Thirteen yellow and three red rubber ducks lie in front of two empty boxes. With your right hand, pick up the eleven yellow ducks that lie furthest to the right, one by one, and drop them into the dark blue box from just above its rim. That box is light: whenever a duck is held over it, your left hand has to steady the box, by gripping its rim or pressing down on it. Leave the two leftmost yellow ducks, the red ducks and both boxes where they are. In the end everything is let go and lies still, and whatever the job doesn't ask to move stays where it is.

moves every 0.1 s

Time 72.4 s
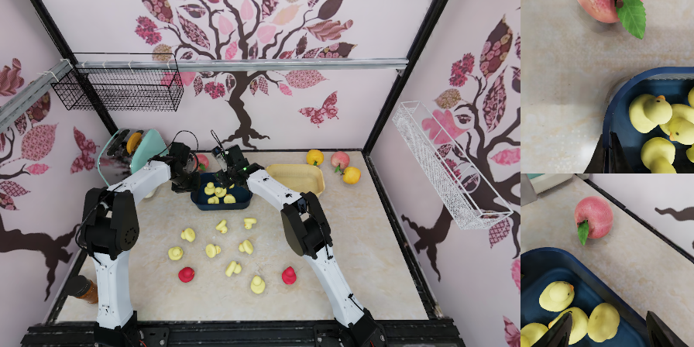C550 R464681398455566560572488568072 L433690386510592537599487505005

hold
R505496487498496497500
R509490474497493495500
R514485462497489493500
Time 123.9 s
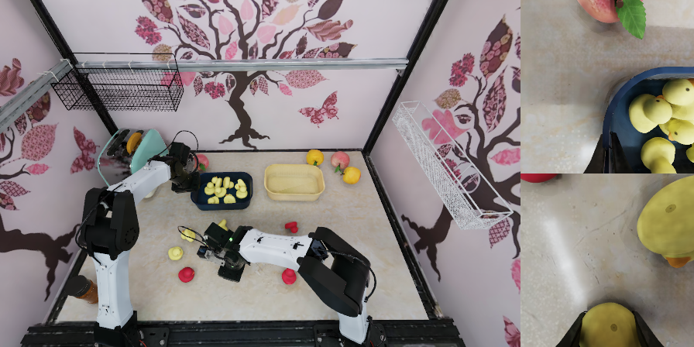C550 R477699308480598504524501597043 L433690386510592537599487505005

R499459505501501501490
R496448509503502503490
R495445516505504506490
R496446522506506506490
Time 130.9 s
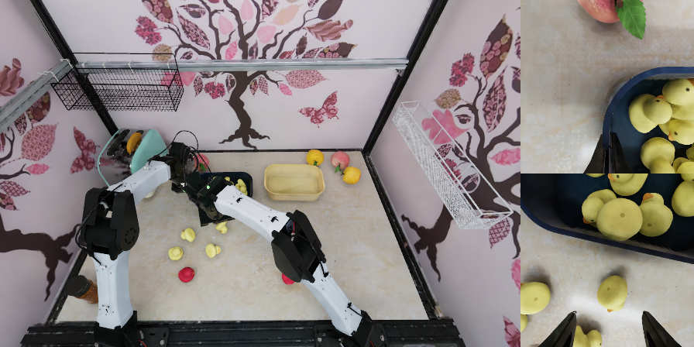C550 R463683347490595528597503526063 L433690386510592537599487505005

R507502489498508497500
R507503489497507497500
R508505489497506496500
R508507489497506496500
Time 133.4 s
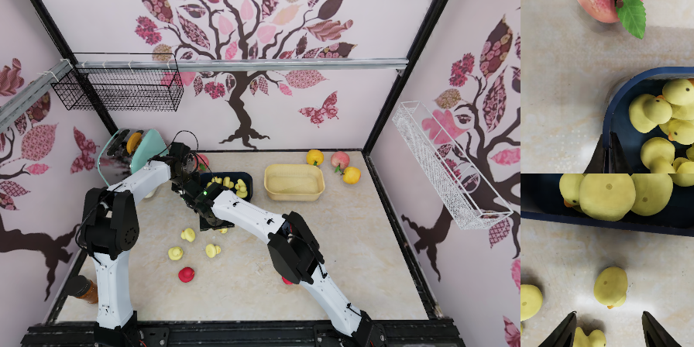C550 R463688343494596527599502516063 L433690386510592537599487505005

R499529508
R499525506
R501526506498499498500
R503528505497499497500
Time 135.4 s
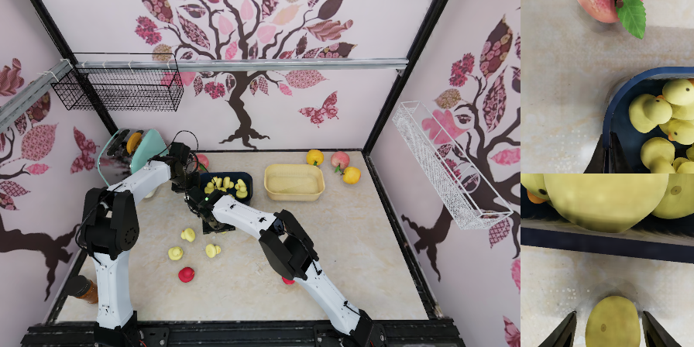C550 R463700346495597526599500516063 L433690386510592537599487505005

R500499499500500500460
R500499499500500500460
R500499499500500500460
R500499499500500500466
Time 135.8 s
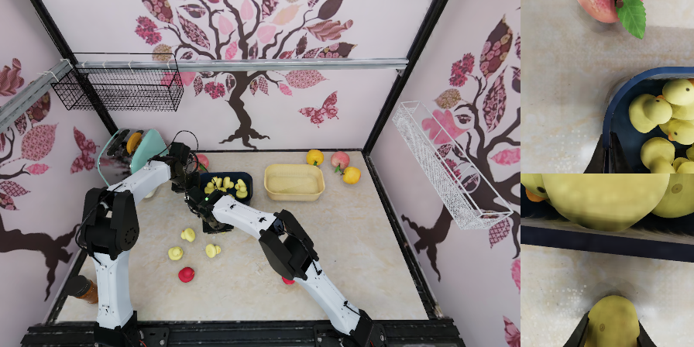C550 R463700346496597525599500516035 L433690386510592537599487505005

R500499500500500500466
R500499500500500500466
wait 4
R500484500
R501470500
R501456503501498501490
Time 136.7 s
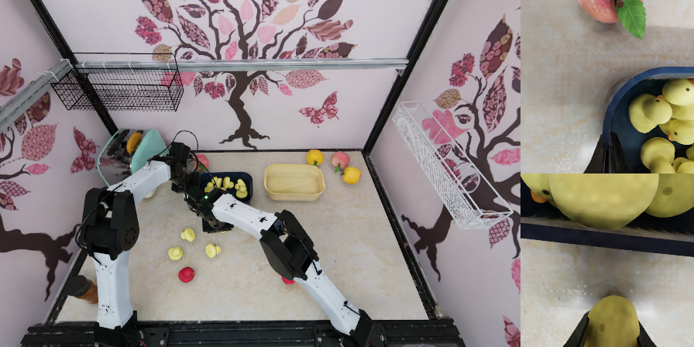C550 R464698346496597525599500516035 L433690386510592537599487505005

R501449505502497503490
R507450509503494503490
R512449514503493504490
R516449524505492505490
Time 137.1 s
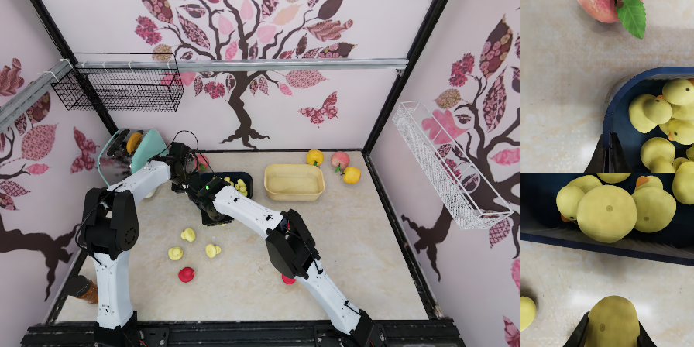C550 R464689348494597525598501520035 L433690386510592537599487505005

R517447531506491507490
R518455536507490508490
R519465538507490508490
R510473526507491507490
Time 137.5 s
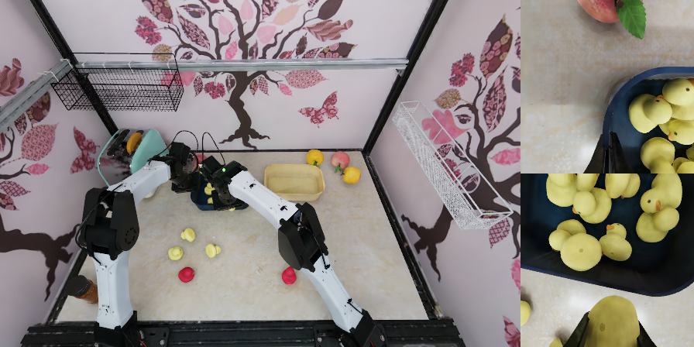C550 R471681359489596526596504526035 L433690386510592537599487505005

R506480525507491507490
R504484522507491507490
R503485523507492507490
R500483517507494507490
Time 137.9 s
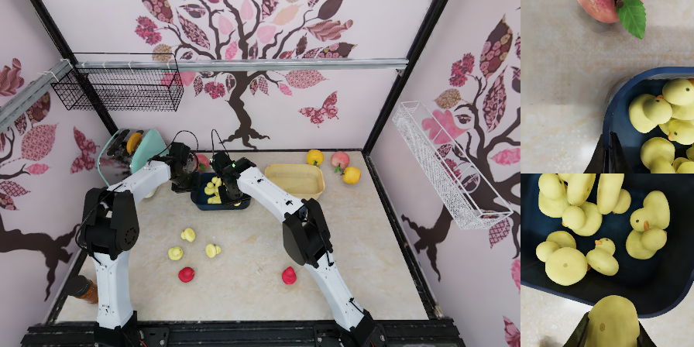C550 R476683366485595527594506533035 L433690386510592537599487505005

R501482519507495507490
R500484516507495507490
R499483515507495507490
R499483514506496506490
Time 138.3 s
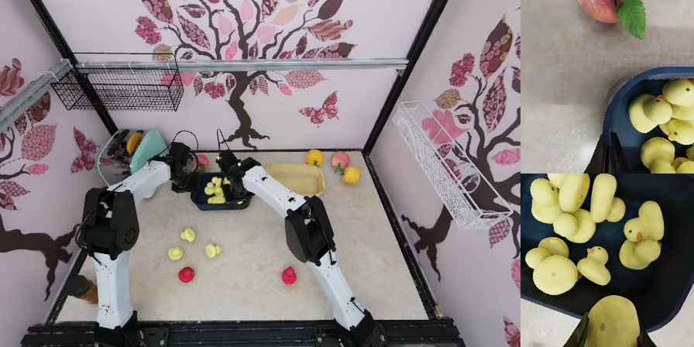C550 R477685369482594527593507537035 L433690386510592537599487505005

R498482515507497506490
R499484514506498506490
R499486513506497505490
R499487512505497505490
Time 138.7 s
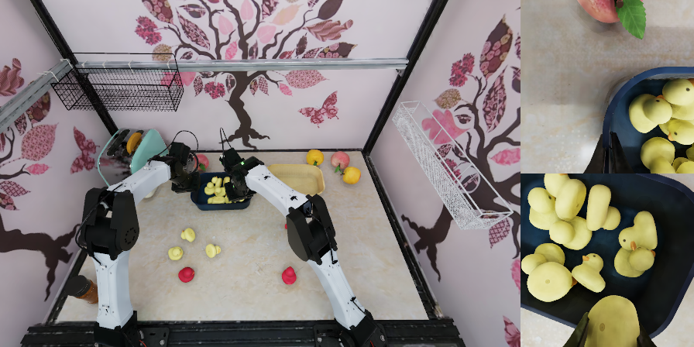C550 R478685371480594529592508539035 L433690386510592537599487505005

R498485511505498505490
R497485508505499505490
R497485506505499504490
R496485505504499504490
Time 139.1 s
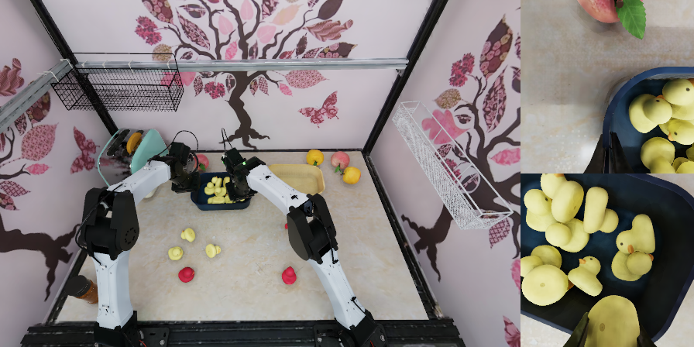C550 R479686372479593529591508540035 L433690386510592537599487505005

R496481506505499504490
R495480506505499504490
R496481506505500504490
R497483505504500504490
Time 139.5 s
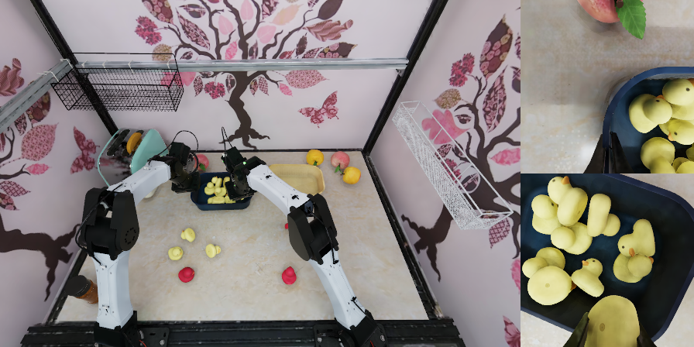C550 R478685373478593530591509540035 L433690386510592537599487505005

R498487504503500503490
R500494502
hold
R501504499
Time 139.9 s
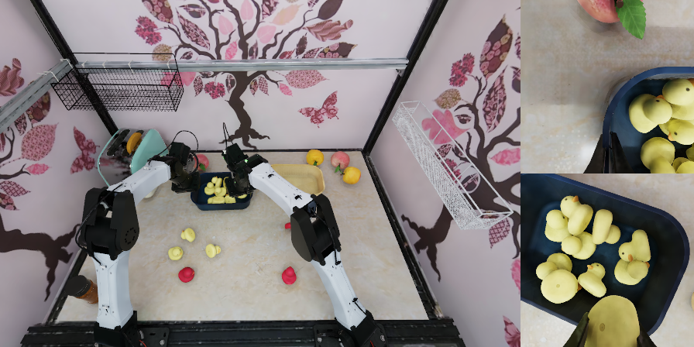C550 R478681374475591533591510541035 L433690386510592537599487505005

R500504499
R500504499
R500504499
R500504499
R500504499
R500504499
R500504499
R500503499
R500503499499500499539
R500504499499500499539
R500503499499500499533
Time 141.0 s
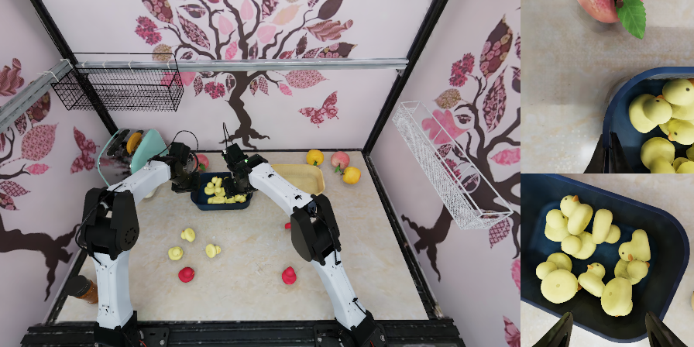C550 R478681374475591533591510541071 L433690386510592537599487505005

R500503500
R500503500
R500503500
R500505500
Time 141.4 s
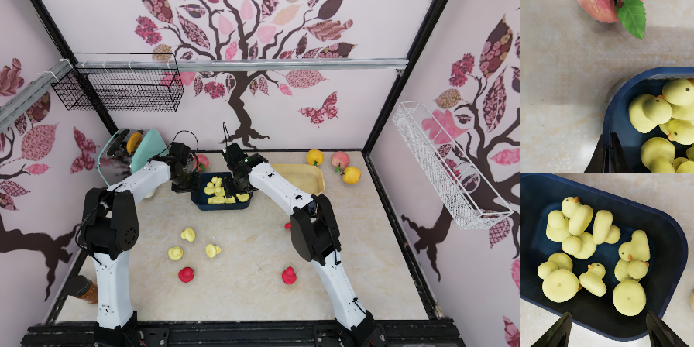C550 R478680374475591533591510541072 L433690386510592537599487505005

R496499489498502499500
R492492478497505498500
R489487468496507498500
R485483461497508497500
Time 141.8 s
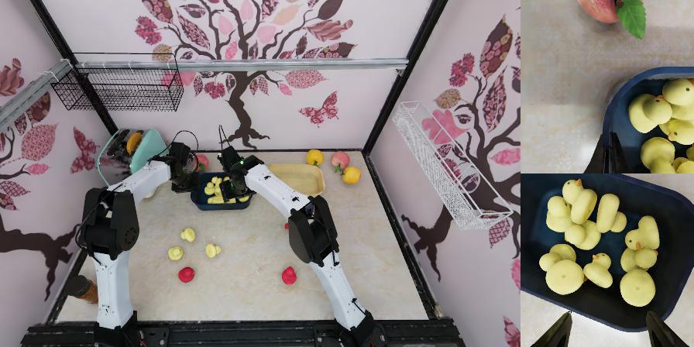C550 R476681368478593529592510538072 L433690386510592537599487505005

R486481459497509498500
R490478461499511498500
R493475463500512499500
R494475463500513499500
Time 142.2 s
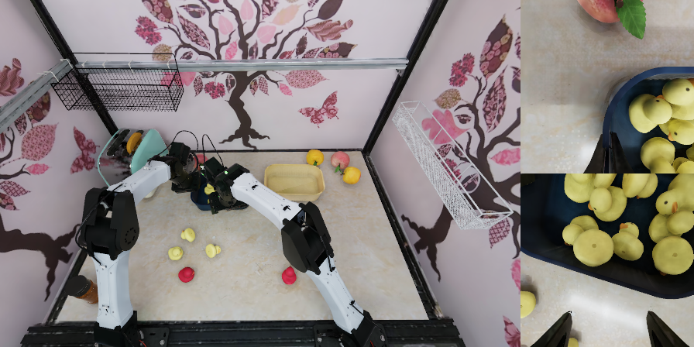C550 R469681356483595526594508533072 L433690386510592537599487505005

R494478461499512498500
R495484459498512497500
R495487459498512497500
R495486461499513498500
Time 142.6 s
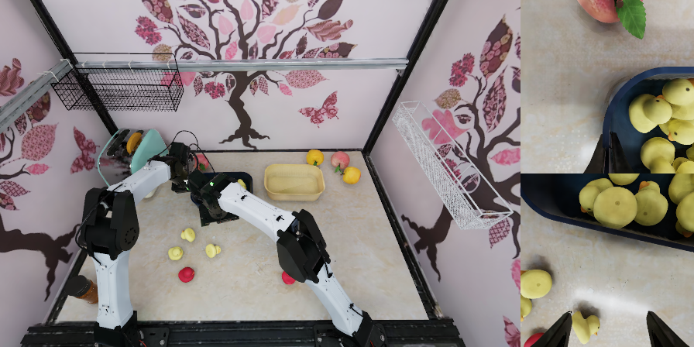C550 R464680343488597523596505526072 L433690386510592537599487505005

R494488462500513498500
R495489463500513498500
R499488476501510499500
R501492479501510499500
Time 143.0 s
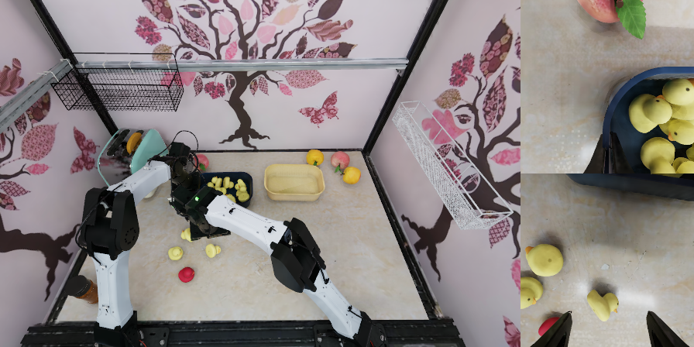C550 R460681331492597521598504519072 L433690386510592537599487505005

R501495482501509499500
R501497482501509498500
R503497486501507498500
R503501487501506497500
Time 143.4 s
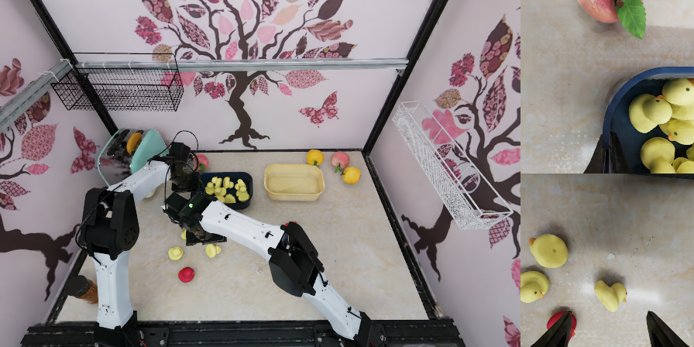C550 R458681327493598521599504514072 L433690386510592537599487505005

R504503490501506497500
R505505491500506497500
R505507491500505496500
R506509491500504496500
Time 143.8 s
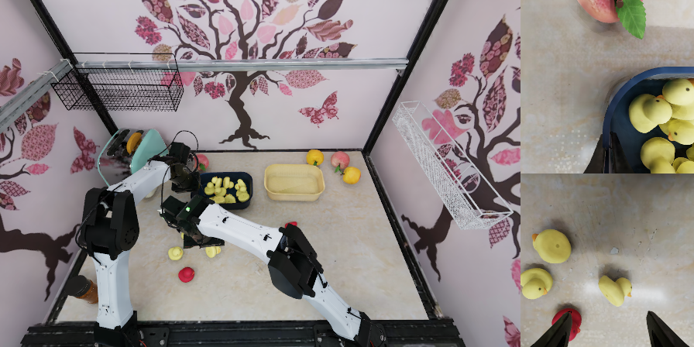C550 R457681324493598521599505511072 L433690386510592537599487505005

R506511491500504496500
R506512491500504495500
R505510493500504496500
R505508495501503496500
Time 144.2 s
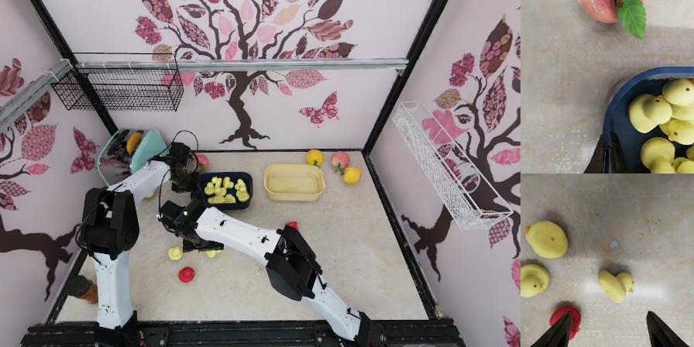C550 R457683322495598520600504509072 L433690386510592537599487505005

R506507497501503496500
R507506498501503496500
R507506499501502496500
R507506499501502496500
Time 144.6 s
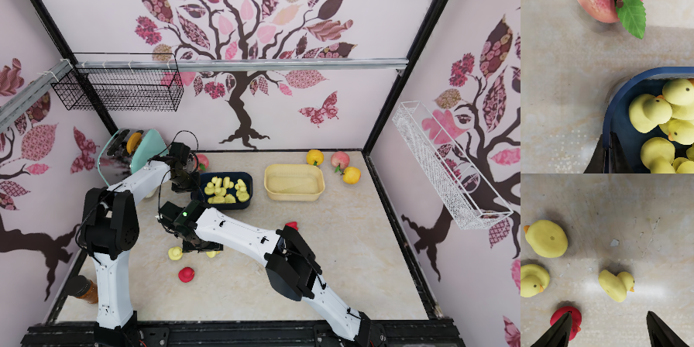C550 R457683322495598520600504508072 L433690386510592537599487505005

R507506499501502496500
R506506499501502497500
R505505499
R503502499
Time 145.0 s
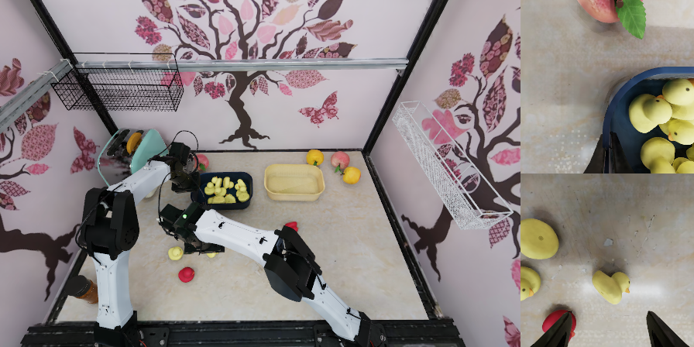C550 R458685321498598520600501507072 L433690386510592537599487505005

hold
R499497501
R499498501
R499498500
R499498500
R499498500
R500498500
R500498500
R500498500
R500498500
R500508502500503500500
R501518504500508500500
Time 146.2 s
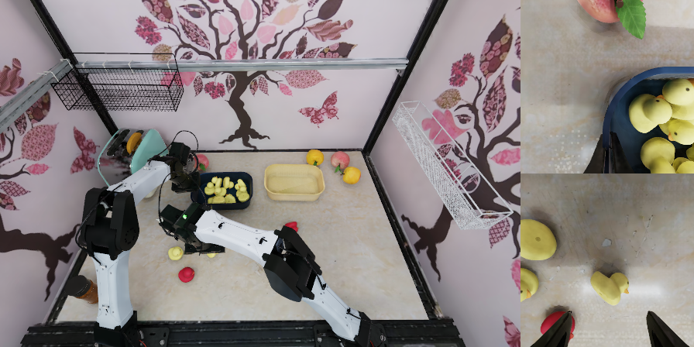C550 R458686321499598521600500505072 L433690386510592537599487505005

R501517504500507500500
R500521506500506500500
R499523508500505500500
R499526508500504500500
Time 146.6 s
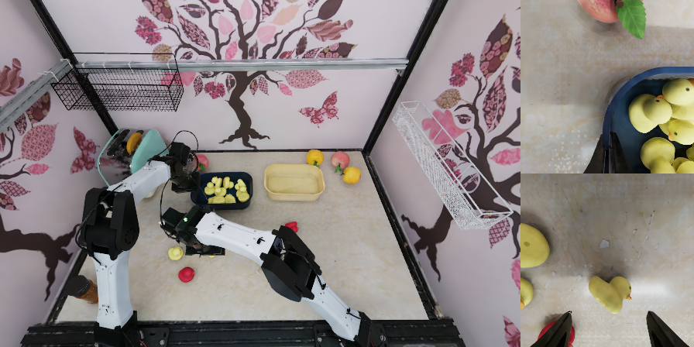C550 R458690322499598521600501501072 L433690386510592537599487505005

R500523506500503499500
R500520506
R499517507
R500517507
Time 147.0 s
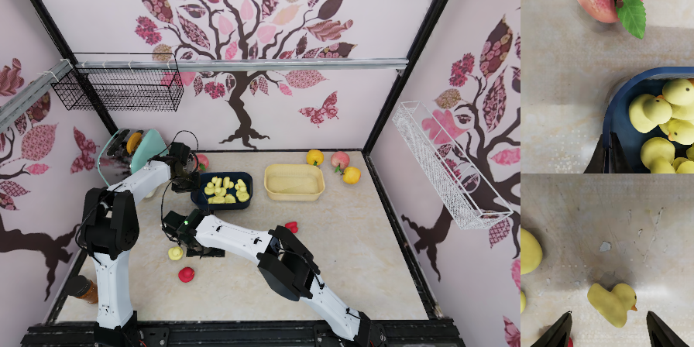C550 R458693322499598521600501500072 L433690386510592537599487505005

R502519507
R503520507
R503519507
R502517507
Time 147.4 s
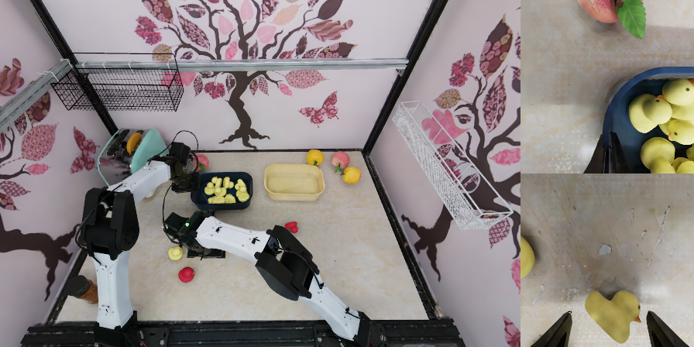C550 R458697322499598521600501500072 L433690386510592537599487505005

R502513507
R502511506
R503510505
R503509505
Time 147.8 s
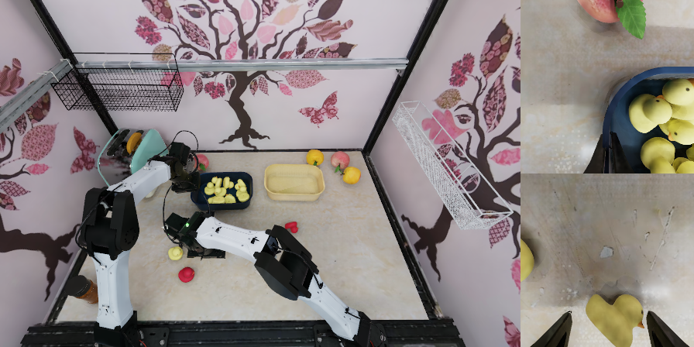C550 R457697323498598521600502500072 L433690386510592537599487505005

R504509505
R504508504
R503505503
R501502501
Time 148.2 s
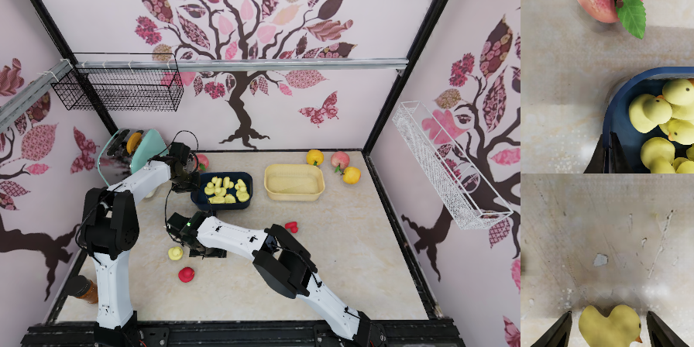C550 R458700324500598521600500498072 L433690386510592537599487505005

hold
hold
hold
R500500499500500500460
R500500499500500500460
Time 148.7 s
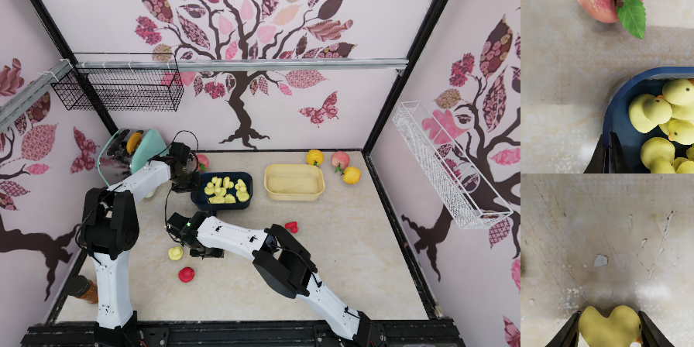C550 R458700324500598521600500498051 L433690386510592537599487505005

R500500499500500500460
R500500499500500500460
R500500499500500500460
R500500499500500500460
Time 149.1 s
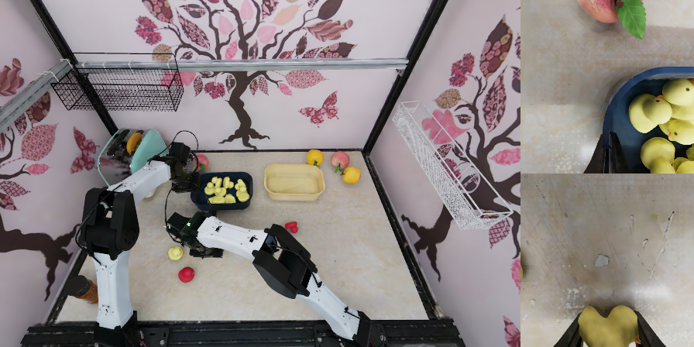C550 R458700324500598521600501498046 L433690386510592537599487505005

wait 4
R501486500
R502471500
R501457506502498502490
R500446511505496504490
R501444520508494506490
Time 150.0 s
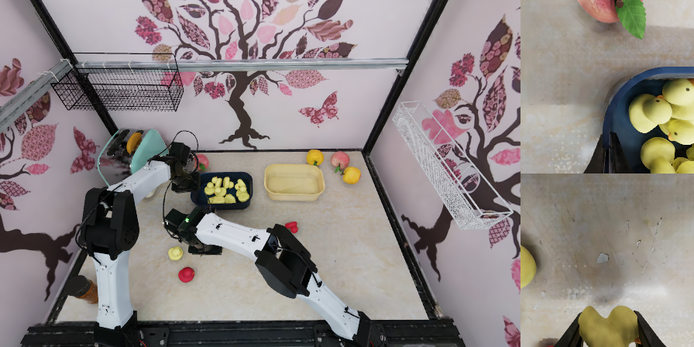C550 R459694325501598522600500500046 L433690386510592537599487505005

R504441528511492508490
R503441538513490511490
R502444543514489513490
R502454546515488513490
